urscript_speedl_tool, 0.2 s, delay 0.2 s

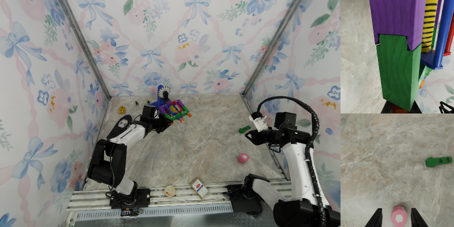R 423 644 371, -17 82 55, 95 0 30, 33. L 5 700 484, 71 55 44, 47 -83 29, 19. Camera 859, 1 78 62, 100 -1 0

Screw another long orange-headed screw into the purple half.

speedl(in_tool([0.000, 0.000, 0.000, 0.00, 0.00, 0.00]), a=5) # right
rq_move(163) # right
speedl(in_tool([0.001, 0.004, -0.002, 0.00, 0.00, 0.00]), a=5) # left
rq_move(213) # left
